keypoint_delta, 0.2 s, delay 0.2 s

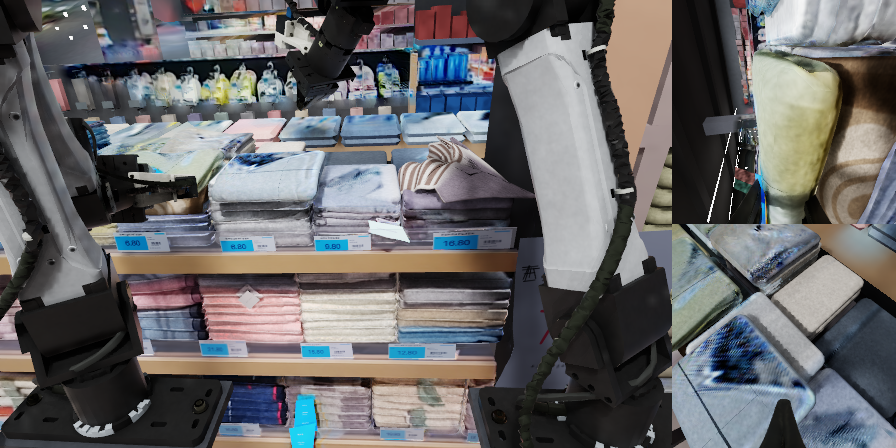R -63 123 703, -47 73 50, 73 0 69, 0. L -323 225 633, 7 22 97, -2 98 -22, 27. Camera 347, -2 45 89, 100 5 0

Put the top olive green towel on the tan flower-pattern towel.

L500486505502531488503501504
